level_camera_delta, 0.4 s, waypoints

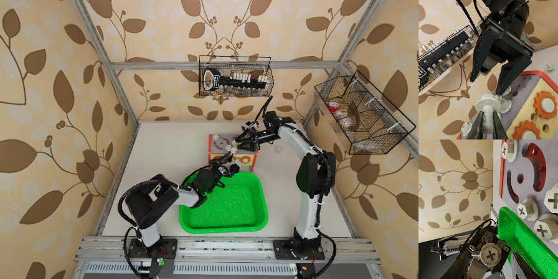R 129 647 501, -95 29 -12, 29 96 -4, 49. L 86 660 449, 59 -14 79, 64 68 -36, 12. Camera 875, -1 77 63, 100 1 0

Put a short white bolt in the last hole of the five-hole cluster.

R495502492499499500500 L500500500500500500488
